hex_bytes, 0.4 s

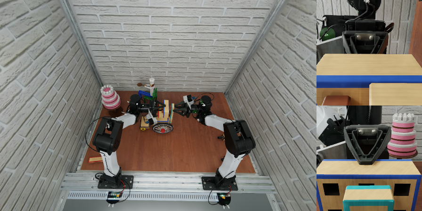R 112 653 491, -100 -1 1, 1 0 100, 31. L 43 658 489, 100 -1 -2, 1 100 0, 63. Camera 889, 1 79 62, 100 -1 0

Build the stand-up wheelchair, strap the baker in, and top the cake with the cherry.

800800800800800800FFF7F67F18188147FE805C28
